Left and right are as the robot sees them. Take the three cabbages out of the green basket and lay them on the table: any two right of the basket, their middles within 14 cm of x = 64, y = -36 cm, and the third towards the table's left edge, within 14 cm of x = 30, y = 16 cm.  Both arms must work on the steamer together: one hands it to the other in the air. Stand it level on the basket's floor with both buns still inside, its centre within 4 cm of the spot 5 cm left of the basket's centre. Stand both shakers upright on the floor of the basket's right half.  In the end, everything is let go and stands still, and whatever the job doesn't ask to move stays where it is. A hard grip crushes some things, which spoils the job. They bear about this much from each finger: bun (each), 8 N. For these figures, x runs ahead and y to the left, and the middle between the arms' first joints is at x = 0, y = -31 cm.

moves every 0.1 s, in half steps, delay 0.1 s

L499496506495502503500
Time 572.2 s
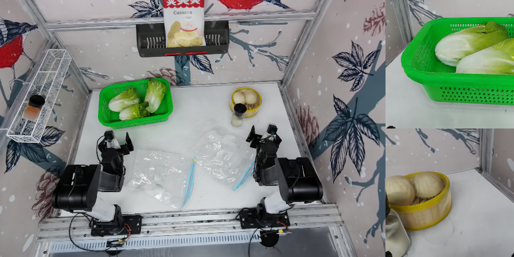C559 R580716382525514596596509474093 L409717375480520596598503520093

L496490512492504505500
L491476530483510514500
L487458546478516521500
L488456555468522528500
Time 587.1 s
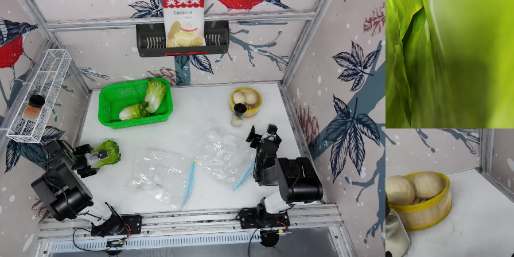C559 R580716382525514596596509474093 L383736352514587547528543414092

L504500495
L502500496
L502500496
hold
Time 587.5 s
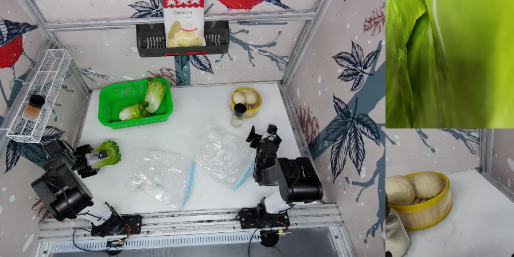C559 R580716382525514596596509474093 L384736352514587547528542414092

hold
hold
hold
hold
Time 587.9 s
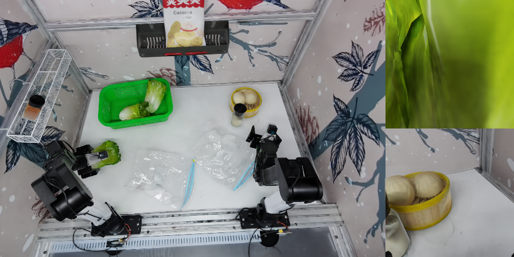C559 R580716382525514596596509474093 L384736351515587547528541414092

L498488497
L497480492
L494456483
L489432479
L489422476504496500500
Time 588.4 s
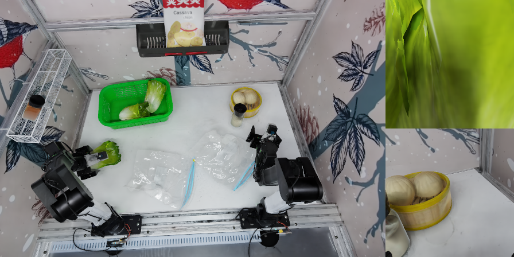C559 R580716382525514596596509474093 L383733348515588545531540413092

L494426475508492497500
L507450477510482489500
L515468479513472482500
L521480484514464477500
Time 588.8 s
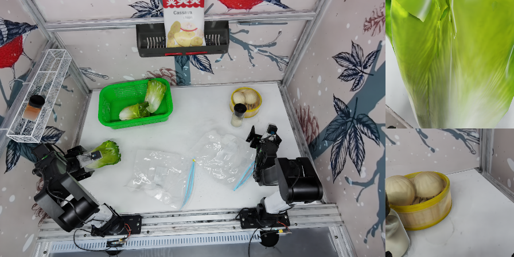C559 R580716382525514596596509474093 L382725345514586550537542417092

L524486485513458473500
L518480495516456473500
L514474500517452475500
L515468505516452473500
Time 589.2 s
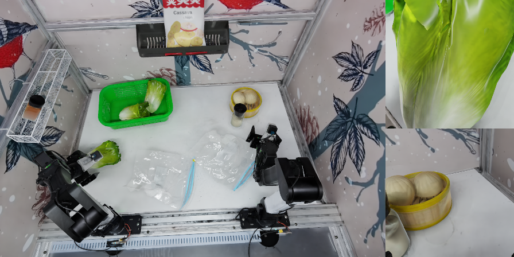C559 R580716382525514596596509474093 L387724341514581557560539430092

L514466507515452471500
L515466512512452471500
L517468515508452469500
L520466523506452468500
